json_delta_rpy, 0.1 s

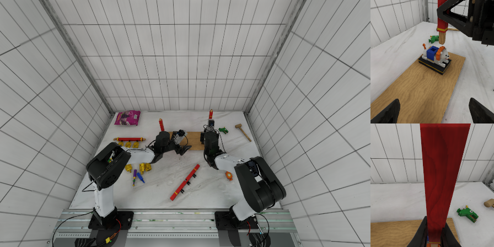R 446 -202 159, 97 -11 -20, -10 -99 3, 16. L 392 -64 92, 47 -81 -35, -87 -50 1, 92. Camera -47 -62 794, 64 1 -77, 0 -100 -1

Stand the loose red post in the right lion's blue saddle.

{"right": {"position": {"x": 2.5, "y": 0.1, "z": -3.1}, "rotation": {"roll": 0.1, "pitch": -0.2, "yaw": 0.1}, "grip": 0.00}, "left": {"position": {"x": -0.1, "y": 0.1, "z": -0.4}}}
